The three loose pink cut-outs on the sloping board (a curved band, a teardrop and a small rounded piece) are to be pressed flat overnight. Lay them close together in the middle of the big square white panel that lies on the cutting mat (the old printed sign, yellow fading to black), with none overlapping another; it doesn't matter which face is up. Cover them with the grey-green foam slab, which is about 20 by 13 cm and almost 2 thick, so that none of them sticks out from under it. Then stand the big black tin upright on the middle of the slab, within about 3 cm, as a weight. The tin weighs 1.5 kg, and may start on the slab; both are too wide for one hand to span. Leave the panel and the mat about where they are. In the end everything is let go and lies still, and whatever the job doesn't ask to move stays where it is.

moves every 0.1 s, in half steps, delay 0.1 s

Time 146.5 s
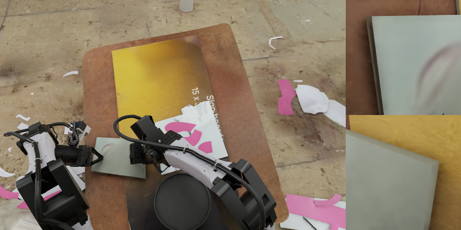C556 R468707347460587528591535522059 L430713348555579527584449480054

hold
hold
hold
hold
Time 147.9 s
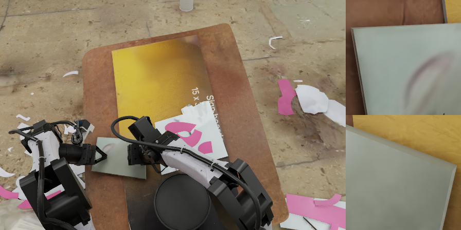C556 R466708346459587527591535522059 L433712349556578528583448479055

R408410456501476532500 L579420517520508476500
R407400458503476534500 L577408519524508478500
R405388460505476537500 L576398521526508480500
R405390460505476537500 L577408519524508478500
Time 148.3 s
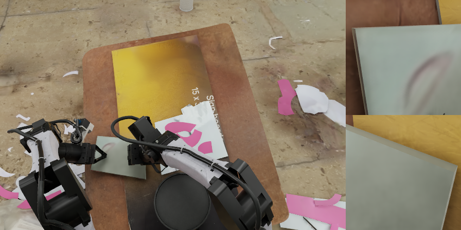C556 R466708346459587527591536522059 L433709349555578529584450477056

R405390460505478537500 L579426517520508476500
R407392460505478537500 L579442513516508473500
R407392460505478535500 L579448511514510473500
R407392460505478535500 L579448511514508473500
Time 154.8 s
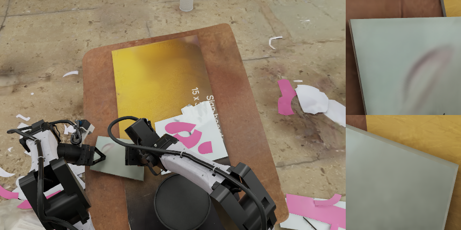C556 R464704345459586531591537518059 L432712349556578526582450472056

R426396479507480533500 L572368530529508489500
R434394476503480530500 L578366525525508486500
R442398473500480526500 L587370520520508482500
R472406477498478524500 L618378522514508477500
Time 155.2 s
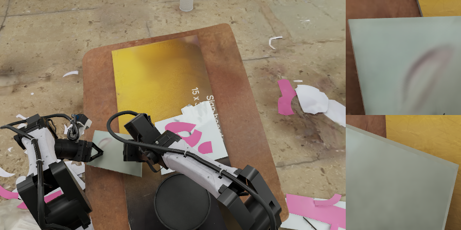C556 R464695345457584533590539519059 L432702349553579530584455470056

R497412488498478524500 L646378529514508475500
R530420499498476524500 L682380532512510473500
R548436502496474522500 L702388528509508471500
R558458499494470520500 L713400519503508466500
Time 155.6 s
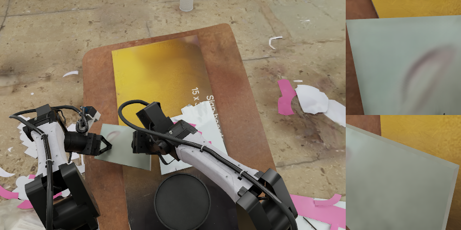C556 R474686348456583534590540518059 L442695352553579530584456469056

R559474495492468517500 L716408513499508464500
R555482493492466519500 L716408509499508464500
R553482495492466519500 L714404507499508464500
R553486497492466519500 L715404503499508464500
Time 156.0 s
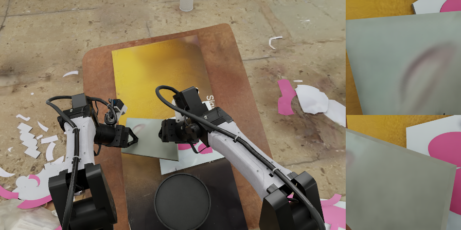C556 R498681355457584532590539518059 L467693357555579527583453471056

R550490498494464522500 L715404499499508464500
R534504501494466522500 L703420496499508464500
R520514504496466524500 L689430495499510464500
R484528499496466526500 L656448490499510464500
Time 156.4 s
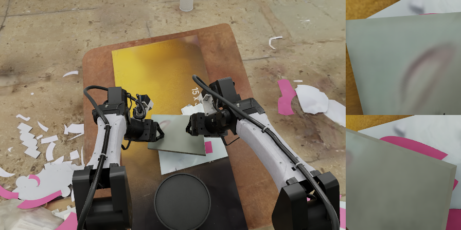C556 R518682359459586531591537519059 L487693360555579525583450475056

R458546494494466526500 L630462487499512464500
R437548484490468525500 L606460479499514466500
R432546474486472525500 L598452479501518468500
R432536470484476525500 L600444481503522468500
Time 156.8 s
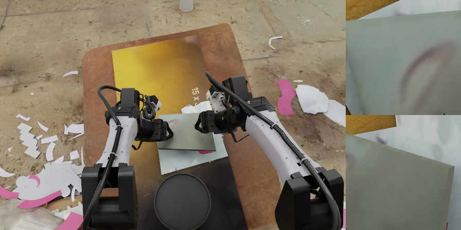C556 R521684362458585532590536525059 L490696361555579526584449480056

R432532470484476525500 L602440483505522466500
R432530470484478525500 L602440483507522466500
R432530470484478525500 L602440483507522466500
R432530470484478525500 L602440481507524466500
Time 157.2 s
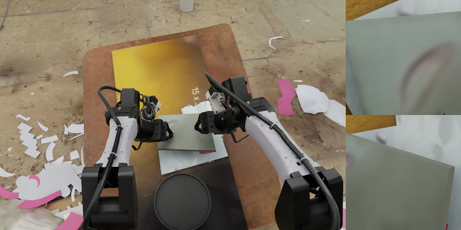C556 R521684362458585532590536525059 L490696361555579527584449480056

R432530470484478525500 L602440481505524466500
R432530470484478525500 L600440481505524466500
R434536470484478527500 L602442481505524466500
R434540472484478527500 L604444483505524466500
R438552472484476527500 L608450483505524466500
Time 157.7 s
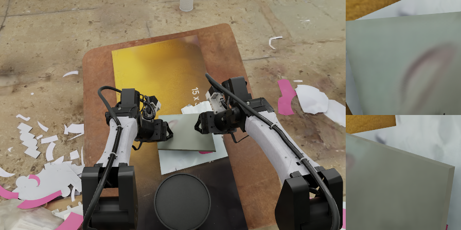C556 R522684362457584532590536525059 L490696361555580526584449480056

R440560475486476527500 L612454486503524466500
R442570475486476527500 L614458486503526466500
R442572471483476529500 L616460486503526466500
R439562468483474529500 L613454488505524466500
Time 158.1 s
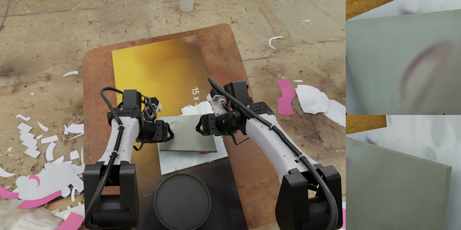C556 R523690364457583534590536526059 L491699361555580524584449481056

R435552466483474529500 L611446490507524466500
R431540464483474529500 L608442487507524466500
R427532463483476529500 L606442485507524466500
R427528463483476529500 L606442485507524466500
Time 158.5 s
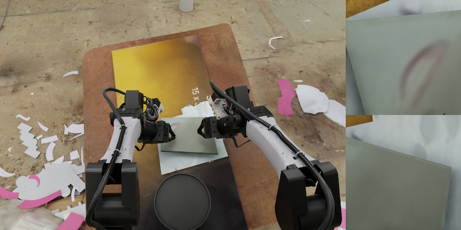C556 R525693364456584533589536526059 L492700362555580524584449481056

R427526463483476529500 L606440485507524466500
R425526463483476529500 L606442485505524466500
R425526463483476529500 L606440485505524466500
R427526463483476529500 L606440485507524466500
R425524463483476529500 L606440485507524466500
R425524465483476529500 L606440485507524466500
R427526465485476529500 L605440489505524466500
R427530465485476529500 L605440491505524466500
R429532468485476529500 L607438495505524466500
R429530468487476529500 L606434499505524466500
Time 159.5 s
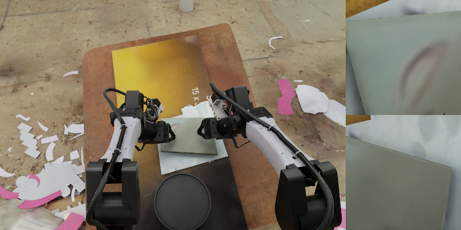C556 R525695364456583534589536526059 L492701362555580523584448482056

R429528468487476529500 L607432497507524466500
R429526466485476529500 L607432495507524466500
R429524464485476529500 L607432491509524467500
R427522463485476529500 L607432491509524467500
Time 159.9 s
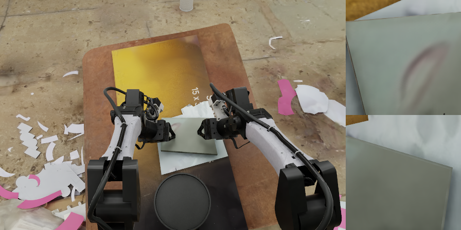C556 R525695364456583534589536527059 L492701363555581522584448482056

R427522463486476527500 L605432491509522467500
R427522463484476527500 L605432491509524467500
R427522463484476527500 L605432489509524467500
R427522465486476527500 L605432491509524467500
R427526465485474529500 L609434494509524467500
R425532465485474529500 L611436496507524466500
R425536465485474529500 L613440498507524464500
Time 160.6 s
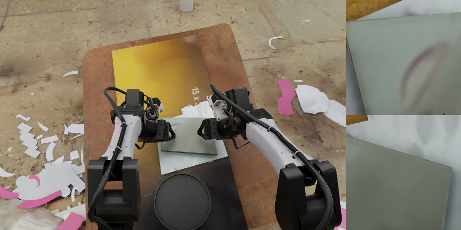C556 R525695365456583535589536527059 L492701363555581523584448482056

R425542463485474531500 L615442496507524464500
R425542463483474529500 L615442492505524464500
R423540459481474528500 L613442492507524464500
R423538459481474528500 L613442490507526464500
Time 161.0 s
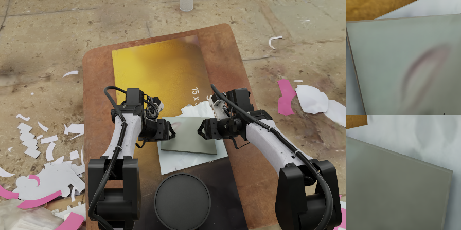C556 R525696366455582536589536528059 L492701364555581523584448483056

R423538459481474528500 L613442490507526466500
R423538459481474528500 L613442490507526466500
R423538457481474528500 L613442490507526464500
R423538457481474528500 L613442488507526464500
R423538457480474526500 L613442488507526466500
R423538457480474526500 L613442488507526466500
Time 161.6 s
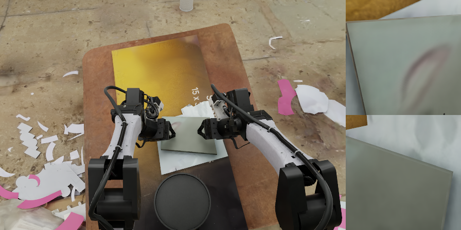C556 R525696366455581537589537528059 L492701364555581523584448483056

R423536457480474526500 L613442488507526464500
R427542457482474526500 L613446490505526466500
R429546458482474526500 L611450490505524466500
R431552458482476526500 L611454492505524468500
R434556456482476526500 L609458492505524468500
R432554454480476524500 L609458492505524468500
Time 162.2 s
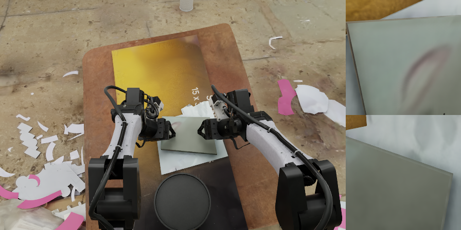C556 R525697366454581538588536529059 L492701364555580523584448483056

R432550452478476524500 L609458490505524468500
R432548452478476524500 L609456490505524468500
R432548452478476524500 L609456490505524468500
R432548452478476524500 L609456490505524468500
R432546452478476524500 L609456490505524468500
R432548452478476524500 L609456490505524468500
R432548454478476524500 L609456490505524468500
R443524465486482519500 L579470489502518476500
R454502476493486513500 L551486488502512482500
R475510484493494507500 L527494494501506490500
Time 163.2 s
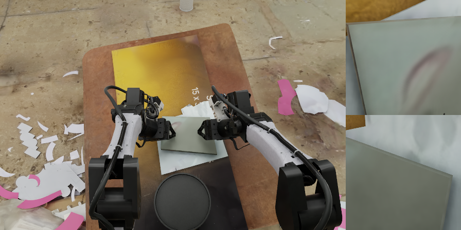C556 R525697366454580538588536530059 L492701364555580523584448483056

R499516494496500500500 L504502498500502500500
R505516492 L500500498
R509514491 L494500497
R515514491 L492498497
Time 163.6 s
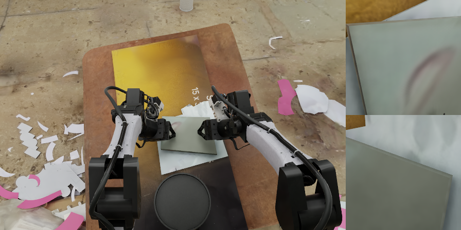C556 R525697366454580538588536530059 L492702365555580523584448482056

R521512492 L488496497
R517498493498498502500 L490484501502500498500
R514486495502498502500 L496470504506500499500
R512468499508500503500 L501452506510502497500
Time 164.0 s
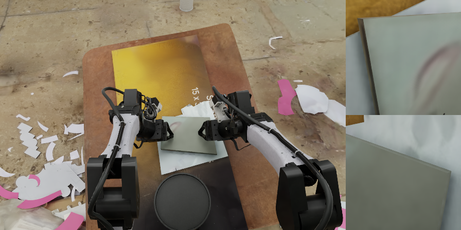C556 R526697365454581538588536530059 L490702364555581523584448482056

R510456503510500505500 L503434506516502497500
R522460476516486505504 L483438484516508495507
R534468451521474508500 L463444461519514494507
R544474412535456509510 L443450423521524488510
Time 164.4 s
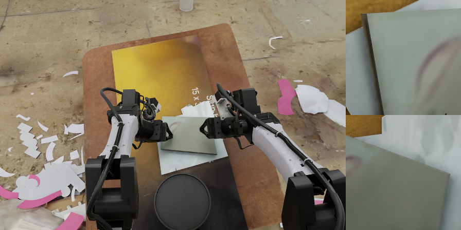C556 R528688362451576543586535537062 L487702361556580522583448480062

R542472389547444510508 L435458398526530482507
R528478366559434509511 L444458381534536477510
R514482361570430508508 L455454376544538474507
R499496353576428507511 L475448369557536471510
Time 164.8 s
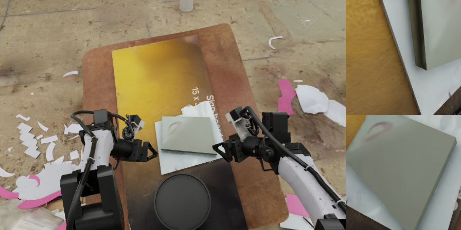C556 R536683343437561549572522566077 L474703340565573519575441470074

R489506350580430505508 L487446368567534470507
R477520349584432505510 L505444370577526471510
R469526353586434506507 L517444377587520472507
R459532370574440506500 L536444389594512476507
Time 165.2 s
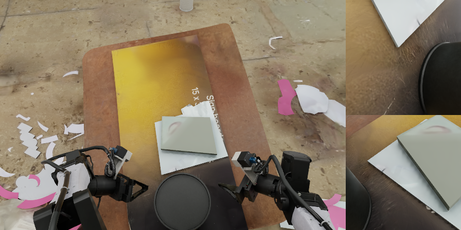C556 R535686319422540548547488587091 L471700314579555528561439449088

R456532388562446507500 L545448402602504481500
R463528422539460507500 L555454427595502488500
R469522445523470508500 L555462447589500496500
R481514468509480507500 L546470474570502500500
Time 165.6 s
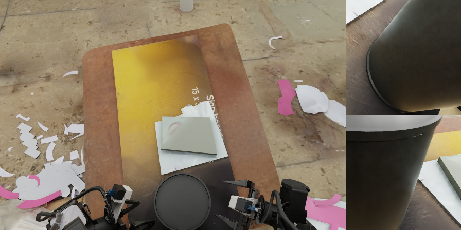C556 R529690306412527539528463589091 L480698296584532543554455429091

R486510477501486506500 L535478491552504503500
R491510485497492506500 L518478506536502503500
R493510485493494505500 L509476509522502500500
R495512488492496505500 L505478508516500499500
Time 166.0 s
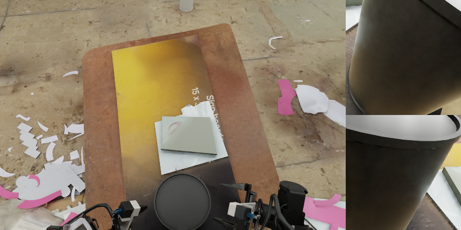C556 R528690305410525537524459588091 L484697294584525547554469421091

R495512488492496505500 L503480508512500499500
R495510490492496505500 L503482508510500499500
R497506494496498504500 L503482506508500499500
R498502496 L501484506508500499500
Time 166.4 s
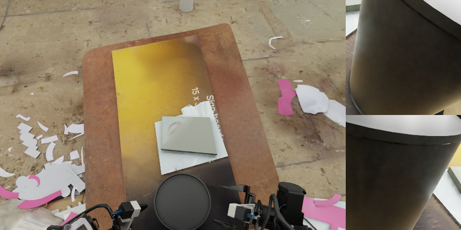C556 R527691304409525534524463590091 L484696294584524548553471420091

L500490504
L500494504
L498496504
L498498504
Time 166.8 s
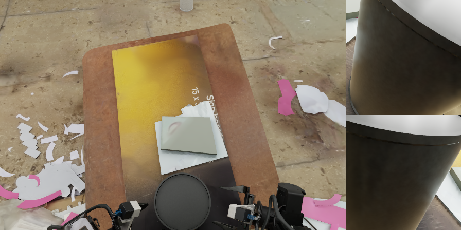C556 R527692303409524534524463590091 L485695295585522549553473420091

L498500504
hold
hold
hold
hold
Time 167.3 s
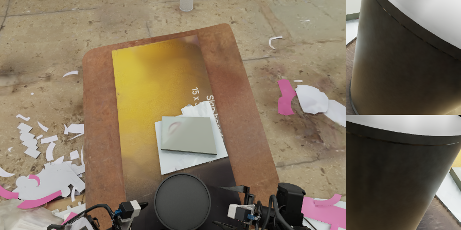C556 R527692303409524534524463590091 L484695295585522549553474419091

hold
hold
R506496503
R510492505498500498500
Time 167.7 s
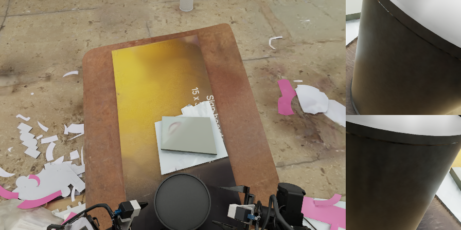C556 R527692303409524534524464590091 L484695295585522549553474420091

R518472526498498496500
R525446552505498492500
R529424585509496489500
R529418599507494487500
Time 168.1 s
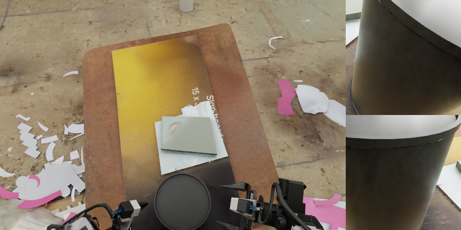C556 R529689305409529529523476594091 L484695295585522549553473420091

R526426615506494482500
R522436620504494480500
R513452622498494480500
R505462621492494477500
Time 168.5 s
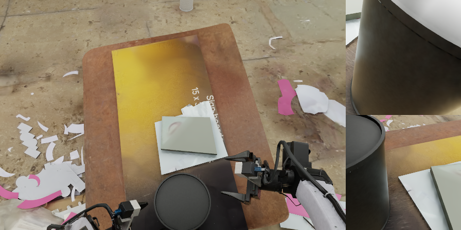C556 R532677322410535525519480596091 L484695295585522549553473420091

R495474620490494477500
R489484620488494477500
R484498617486496477500
R478508615484498477500
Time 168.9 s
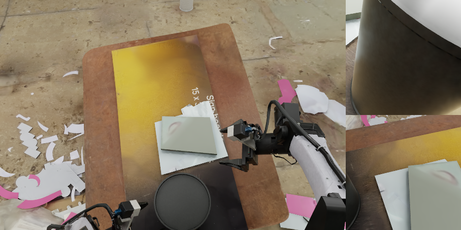C556 R530672344413546516511487599091 L484695295585522549553473420091

R472520608482498474500
R469530604482500474500
R465548597482500472500
R462562591482500472500
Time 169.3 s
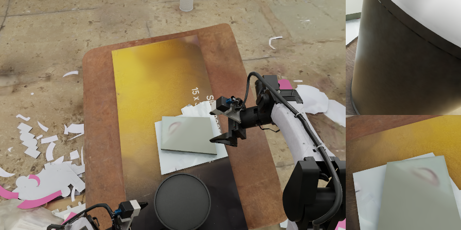C556 R524674359418556509508495600091 L484695295585522549553473420091

R463576577484500473500
R468586565488500475500
R482574545492502481500
R495560530495502488500
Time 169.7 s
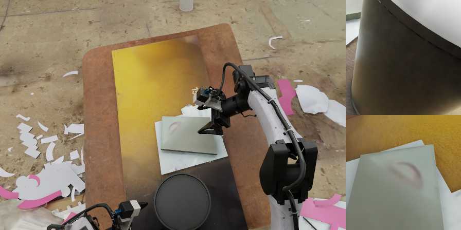C556 R517686370425566503506503600091 L484695295585522549553473420091

R504532518499502492500
R505514516503502494500
R503504514
R501504512
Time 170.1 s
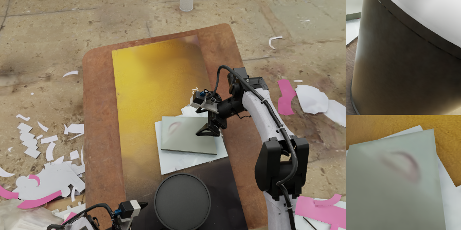C556 R517692372427568501507506600091 L484695295585522549553473420091

R501504510
R501504510
R501504508
R499504506
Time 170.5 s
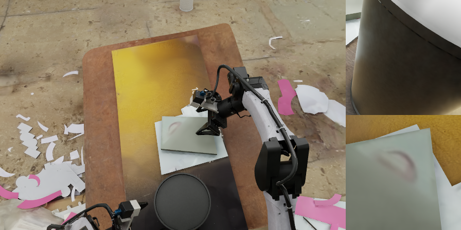C556 R517691373428569503508504600091 L484695295585522549553473420091

R500506502
R500504500
hold
hold
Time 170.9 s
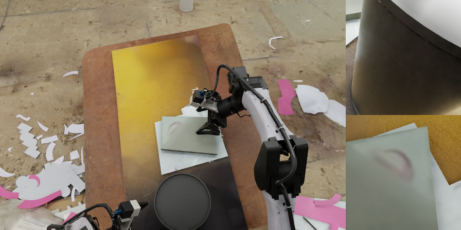C556 R517692373428569503508504600091 L484695295585522549553473420091

hold
R500508500
R500518498
R500528496
R503536486
R501528484494500499500
R502520480
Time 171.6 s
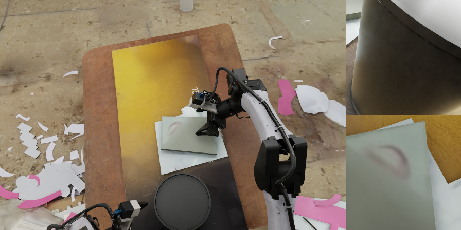C556 R517695374428569504508503600091 L484695295585522549553473420091

R502512478
R502504478
R502494478
R502494474
